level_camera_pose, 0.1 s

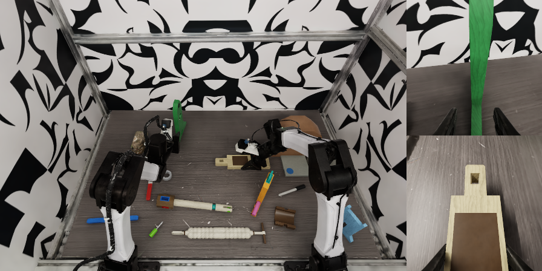R 167 833 535, -70 71 0, 1 0 100, 60. L -135 774 641, 19 26 95, 98 0 -19, 42. Camera 882, 0 78 63, 100 0 0
R542708384430571500501500600060 L466694410519526595598500481042

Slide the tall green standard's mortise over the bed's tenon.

R542708384430571501501500600046 L467693410519525595598500480042
